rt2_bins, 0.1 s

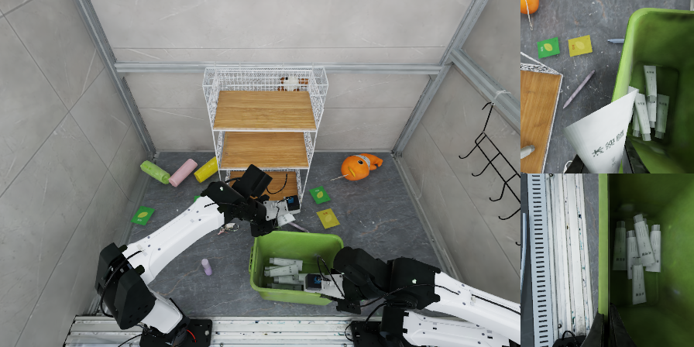R 70 -105 160, 11 50 -86, 99 -8 8, 3. L 245 17 219, 16 -56 -81, -99 -14 -10, 25. Camera -129 59 883, 65 1 -76, 1 -100 0

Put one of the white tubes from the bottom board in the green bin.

0 128 128 128 128 128 128 255 121 124 121 133 130 124 255
